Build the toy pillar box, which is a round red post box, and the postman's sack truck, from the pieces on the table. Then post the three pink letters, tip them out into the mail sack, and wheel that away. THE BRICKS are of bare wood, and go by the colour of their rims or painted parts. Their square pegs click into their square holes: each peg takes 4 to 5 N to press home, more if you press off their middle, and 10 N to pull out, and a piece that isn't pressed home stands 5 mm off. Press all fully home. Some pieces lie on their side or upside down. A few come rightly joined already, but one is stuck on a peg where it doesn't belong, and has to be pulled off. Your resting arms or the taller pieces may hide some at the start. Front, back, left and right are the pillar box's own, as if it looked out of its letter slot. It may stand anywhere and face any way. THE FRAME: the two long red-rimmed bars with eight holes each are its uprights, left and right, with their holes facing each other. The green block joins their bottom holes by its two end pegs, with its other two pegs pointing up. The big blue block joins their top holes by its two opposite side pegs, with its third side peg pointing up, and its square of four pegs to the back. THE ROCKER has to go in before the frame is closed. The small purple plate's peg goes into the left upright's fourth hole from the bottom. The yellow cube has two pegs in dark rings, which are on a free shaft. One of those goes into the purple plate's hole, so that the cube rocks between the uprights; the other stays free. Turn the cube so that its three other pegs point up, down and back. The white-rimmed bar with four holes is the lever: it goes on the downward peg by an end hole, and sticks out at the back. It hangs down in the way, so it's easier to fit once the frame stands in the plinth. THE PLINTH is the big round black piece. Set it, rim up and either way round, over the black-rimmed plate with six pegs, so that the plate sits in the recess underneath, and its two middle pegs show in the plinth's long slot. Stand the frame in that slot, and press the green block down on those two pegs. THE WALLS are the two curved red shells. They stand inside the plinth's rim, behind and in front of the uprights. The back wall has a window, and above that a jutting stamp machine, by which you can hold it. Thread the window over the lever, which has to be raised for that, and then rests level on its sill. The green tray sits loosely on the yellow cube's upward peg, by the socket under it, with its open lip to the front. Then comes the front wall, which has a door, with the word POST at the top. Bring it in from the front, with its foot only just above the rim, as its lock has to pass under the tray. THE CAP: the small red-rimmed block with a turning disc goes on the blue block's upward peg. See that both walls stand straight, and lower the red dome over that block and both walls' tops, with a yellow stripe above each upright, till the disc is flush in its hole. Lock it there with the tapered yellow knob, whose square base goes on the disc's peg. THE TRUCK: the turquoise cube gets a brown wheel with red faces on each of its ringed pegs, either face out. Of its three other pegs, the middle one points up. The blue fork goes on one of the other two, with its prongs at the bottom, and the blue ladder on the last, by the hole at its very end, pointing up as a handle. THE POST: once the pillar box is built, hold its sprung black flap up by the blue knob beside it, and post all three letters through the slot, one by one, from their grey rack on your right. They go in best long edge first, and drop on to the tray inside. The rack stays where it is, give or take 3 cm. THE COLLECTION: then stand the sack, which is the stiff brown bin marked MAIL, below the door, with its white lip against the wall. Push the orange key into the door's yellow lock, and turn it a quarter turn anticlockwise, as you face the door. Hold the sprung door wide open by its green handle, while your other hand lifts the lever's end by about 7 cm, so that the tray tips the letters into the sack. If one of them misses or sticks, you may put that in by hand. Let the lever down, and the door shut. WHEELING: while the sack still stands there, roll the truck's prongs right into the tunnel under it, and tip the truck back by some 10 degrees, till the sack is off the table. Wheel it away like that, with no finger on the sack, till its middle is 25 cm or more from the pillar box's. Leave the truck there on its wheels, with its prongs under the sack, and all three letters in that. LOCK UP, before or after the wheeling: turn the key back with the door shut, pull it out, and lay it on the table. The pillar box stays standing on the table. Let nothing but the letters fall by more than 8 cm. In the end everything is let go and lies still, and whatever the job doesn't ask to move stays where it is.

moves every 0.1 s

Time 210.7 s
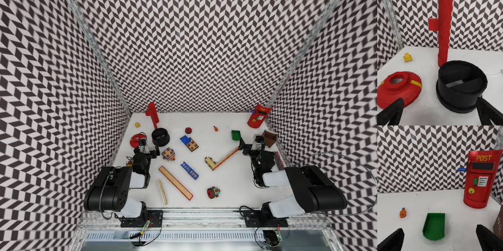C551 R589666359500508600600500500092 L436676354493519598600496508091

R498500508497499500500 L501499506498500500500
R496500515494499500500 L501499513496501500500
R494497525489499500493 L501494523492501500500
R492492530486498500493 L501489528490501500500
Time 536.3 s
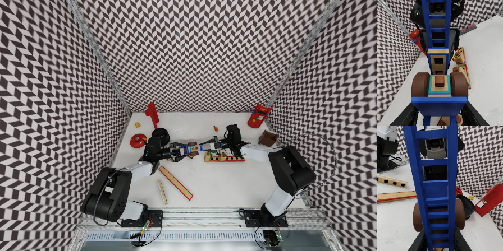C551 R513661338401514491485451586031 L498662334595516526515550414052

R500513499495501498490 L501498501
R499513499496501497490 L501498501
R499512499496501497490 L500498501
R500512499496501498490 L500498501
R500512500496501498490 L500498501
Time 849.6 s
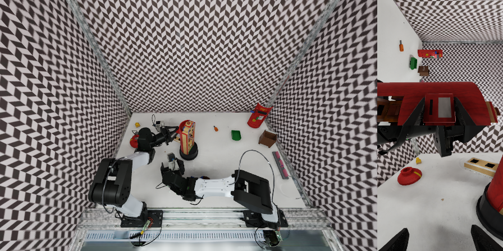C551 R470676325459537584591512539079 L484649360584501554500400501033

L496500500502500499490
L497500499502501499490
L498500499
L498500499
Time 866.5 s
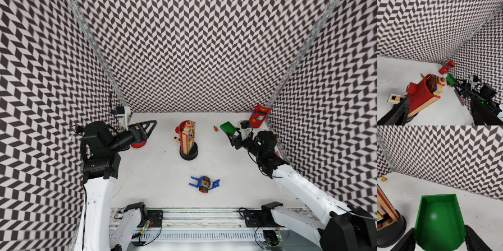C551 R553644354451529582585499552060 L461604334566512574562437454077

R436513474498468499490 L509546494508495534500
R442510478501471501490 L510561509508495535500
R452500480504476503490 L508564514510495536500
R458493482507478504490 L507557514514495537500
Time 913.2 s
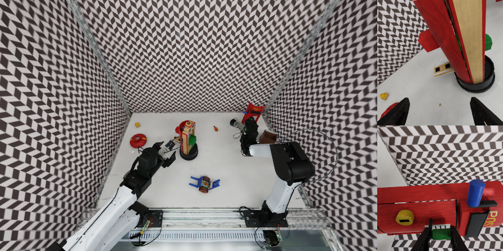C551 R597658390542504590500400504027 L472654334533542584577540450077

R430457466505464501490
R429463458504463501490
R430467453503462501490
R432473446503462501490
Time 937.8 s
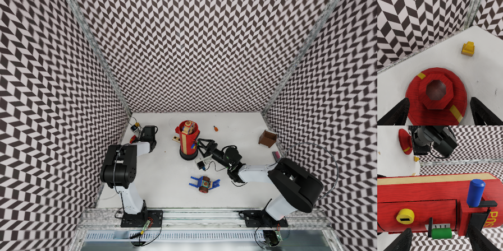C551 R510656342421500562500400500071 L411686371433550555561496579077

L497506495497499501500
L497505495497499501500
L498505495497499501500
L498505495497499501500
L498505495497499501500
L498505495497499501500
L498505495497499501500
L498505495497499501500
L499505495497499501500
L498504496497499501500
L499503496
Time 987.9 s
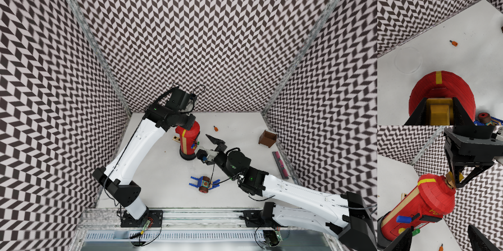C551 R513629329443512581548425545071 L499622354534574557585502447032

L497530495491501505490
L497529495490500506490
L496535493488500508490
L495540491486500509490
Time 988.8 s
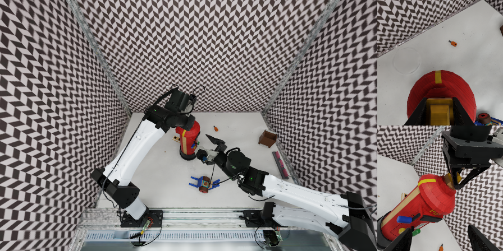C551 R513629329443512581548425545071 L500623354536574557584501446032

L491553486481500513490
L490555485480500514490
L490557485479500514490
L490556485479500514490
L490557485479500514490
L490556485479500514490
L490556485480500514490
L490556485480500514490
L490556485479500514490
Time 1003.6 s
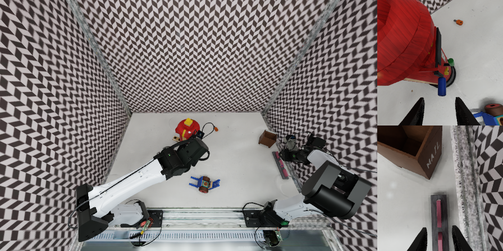C551 R642686340503587548600498497033 L502645328516569571586525456039

L505510508
L504509507
L504508507
L503507505
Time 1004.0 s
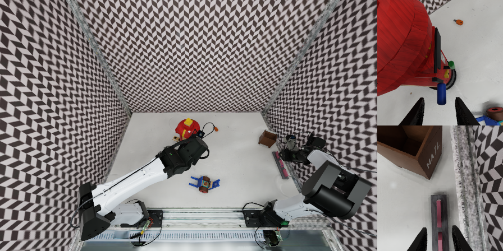C551 R642686340503587548600498497033 L502647330517569571586525455039

L504507505
L503507504
L503507504
L502507504
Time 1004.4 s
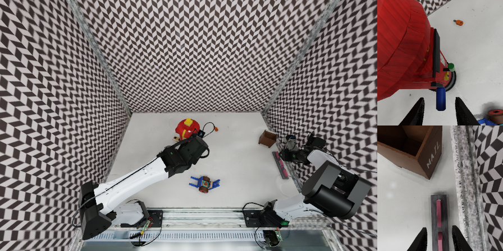C551 R642686340503587548600498497033 L503647331517569571586525455039

L502506503
L501505502
L501505501
L501505501
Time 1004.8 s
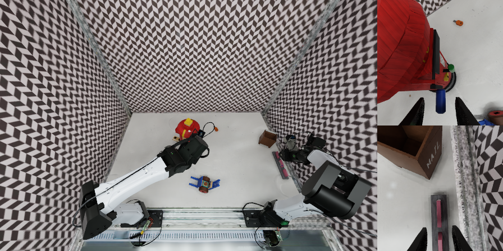C551 R642686340503587548600498497033 L503648331517569571586525455039

L501505501
L501504501
L501504501
L501504501
L500503500
L500503500
L500503500
L500503500
L500502501
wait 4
L501501500500500500495
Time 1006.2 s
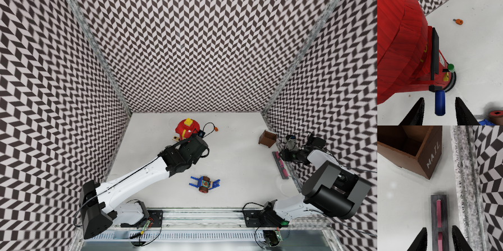C551 R642686340503587548600498497033 L503649332517569570585525454038

L501501500500500500495
L501500500500500500492
L500500500500500500492
L500500500500500500492
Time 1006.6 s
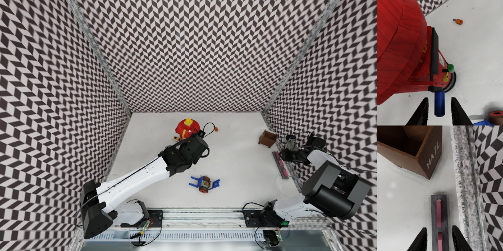C551 R642686340503587548600498497033 L503649332517569570585525454028

L500500500500500500492
L500500499500500500492
L500500499500500500492
L500500499500500500492
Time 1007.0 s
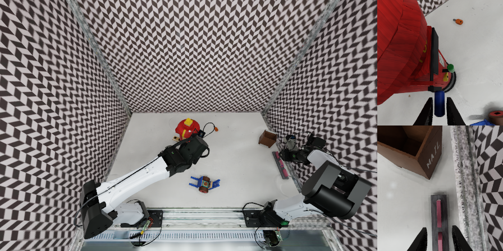C551 R642686340503587548600498497033 L503649332517569570585525454017

L500500500500500500492
L500500500500500500494
L500500500500500500495
L500500500500500500495
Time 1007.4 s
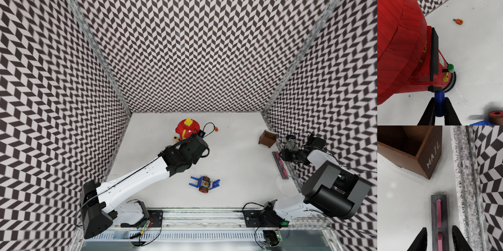C551 R642686340503587548600498497033 L503649332517569570585525454012

L500500500500500500495
L500500500500500500506
hold
hold
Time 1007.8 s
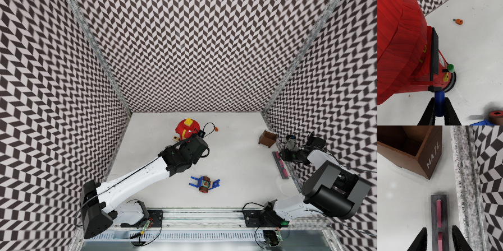C551 R642686340503587548600498497033 L503649332517569570585525454012

hold
L502500498
L504500497
L505499497
L506499497
L507499496
L509498495
L509497495
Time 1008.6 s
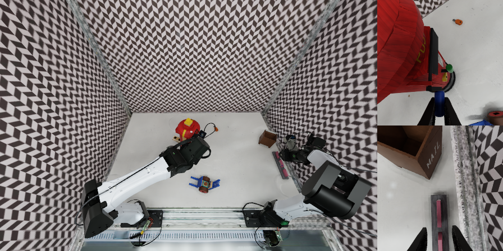C551 R642686340503587548600498497033 L504649331517569570585526455012

L509496495
L508495495
L508494495
L508492495
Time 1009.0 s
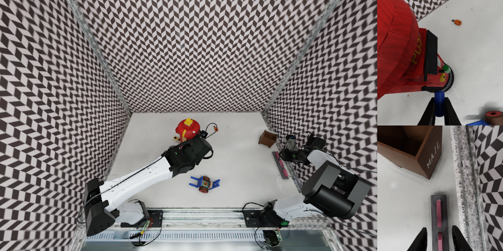C551 R642686340503587548600498497033 L506648331516569570586526455012

L508491495
L507490495
L505489495
L504488496
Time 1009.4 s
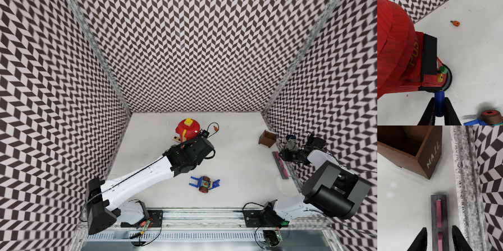C551 R642686340503587548600498497033 L507647330517570570586525455012

L503488497
L501488498
L499487499
L499487500
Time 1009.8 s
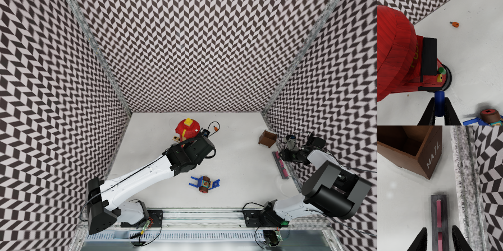C551 R642686340503587548600498497033 L507645330517570570585525454012

L498486500
L498487500
L497487500
L496487501
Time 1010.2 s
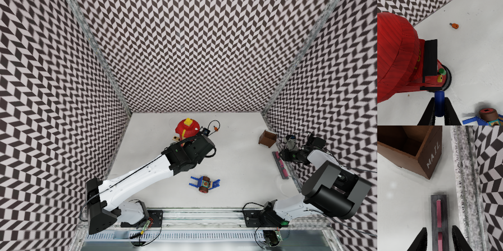C551 R642686340503587548600498497033 L508643330517570570585525454012

L495487501
L495488502
L494489502
L494489502
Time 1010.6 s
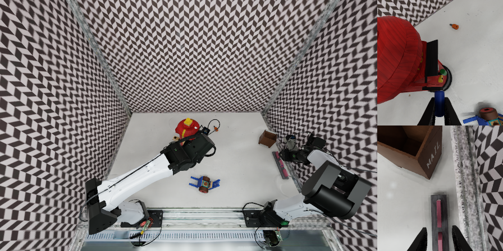C551 R642686340503587548600498497033 L507642330518570569585525454012

L494489502
L494489502
L494491502
L494491501
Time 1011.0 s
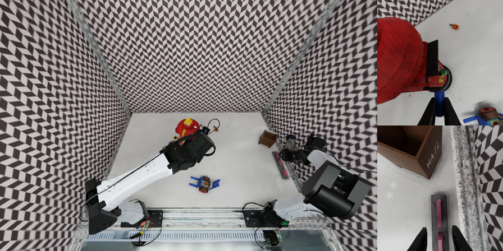C551 R642686340503587548600498497033 L507641330518570569585524453012

L494491501
L494491501
L494491501
L494491501
L495492501
L496494501
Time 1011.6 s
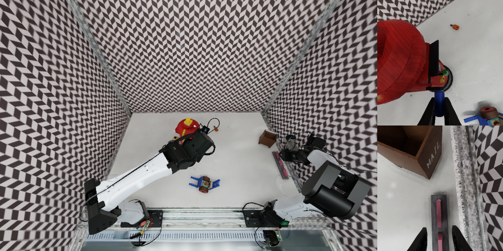C551 R642686340503587548600498497033 L507640330518570569585525453012

L496495501
L497496500
L497496500
L497496500
L497496500
L497497500
L497497500
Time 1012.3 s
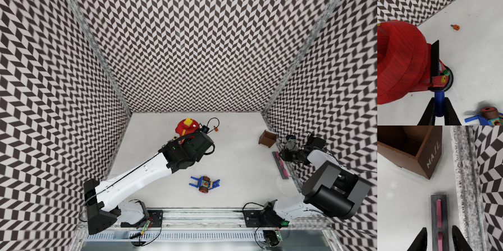C551 R642686340503587548600498497033 L506640330517570569585525454012

L498498500
hold
hold
hold
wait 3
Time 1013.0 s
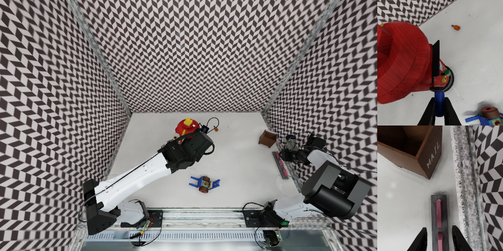C551 R642686340503587548600498497033 L506639330517569570585525454012

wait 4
R499502502
R498504504
R498507506
R498511509500500501500
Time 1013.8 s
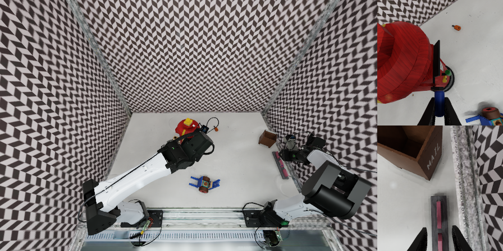C551 R642686341503587549600498497033 L506639330517569570585526454012

R499515510
R500518509
R499517507
R499516507
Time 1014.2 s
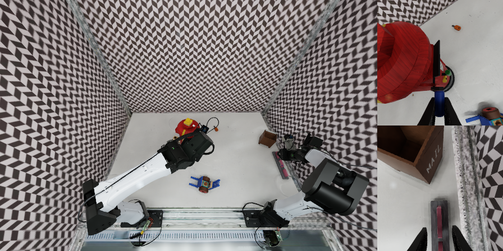C551 R642689343503587550600498498033 L506639330517569570585526454012

R499515507
R499514505
R499514504
R499514504
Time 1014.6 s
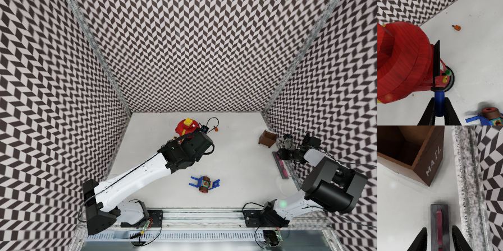C551 R642690344503586550600498498033 L506639330517569570585526454012

R499514504
R498515503
R499513502
R499511501
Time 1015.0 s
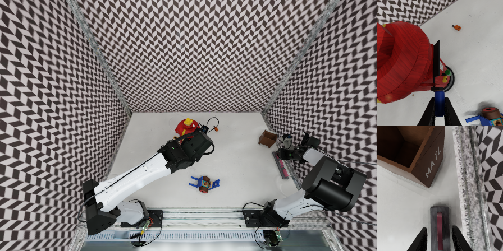C551 R642691345503586550600498498033 L505639330517569570585526454012

R499511501
R499510500
R499510500
R499511500
R499511500
R499511500
R499511500
R498511500
R498509500
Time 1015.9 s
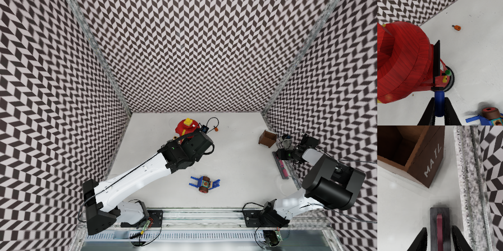C551 R642693345502587549600499498033 L505639330517569570585525454012

R499505500
R501502500
R501502500
R501502500
R501502500
R501502500
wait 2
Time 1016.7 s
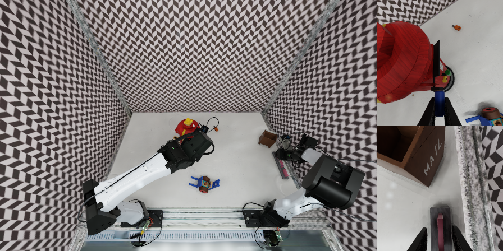C551 R642694345502587549600499497033 L506639330517569570585525454012

hold
R500500501501500500467
R500499501501500500467
R499500500500500500488
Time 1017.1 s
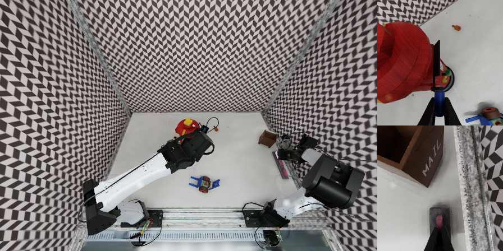C551 R642694345503587549600499497006 L506639330517569570585525454012

R499500500500500500495
R499500500500500500495
R499500500500500500495
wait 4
R500496500
R500493500
R501488500
R501483500
R501476500
R501470500
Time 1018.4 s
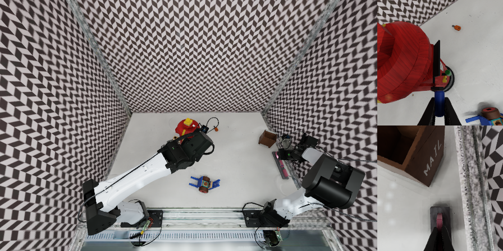C551 R642692345502588547600500497006 L506639330517569570585525454012

R501463501
R500458501
R495455504504503502495
R488453506506505504495
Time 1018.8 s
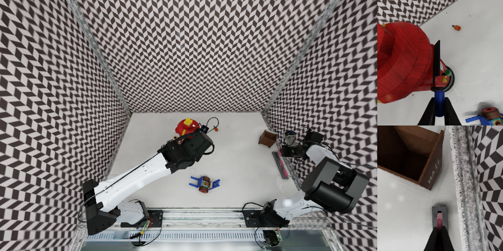C551 R642683346503587549600500495006 L506639330517569570585525454012

R477452509509508509495
R469450512513511513495
R460444514516514519495
R454439515518516524495
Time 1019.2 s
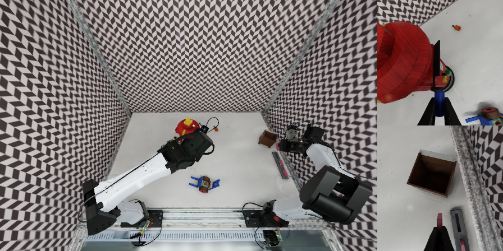C551 R632670350499582558598511485006 L506639330517569570585525454012

R447436511518517530495
R442435507518516534495
R439436501516515538495
R437438496514513540495
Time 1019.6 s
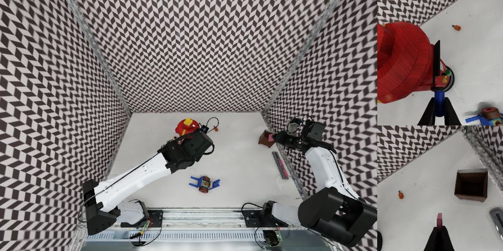C551 R615651352487568572587542476006 L505639330517569570585525454012

R437441489511511542495
R438443485509509543495
R437448483507506543495
R435451484506503543495
